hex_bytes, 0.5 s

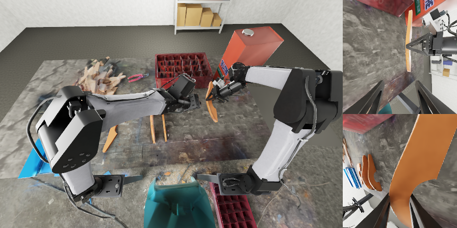R 243 544 382, -49 87 8, 87 50 -4, 35. L 125 478 300, 63 71 32, 76 -64 -7, 63. Camera 683, 2 89 46, 100 -2 0

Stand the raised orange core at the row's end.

8696D68149A981E843FFF80586292A78F82A8144D5
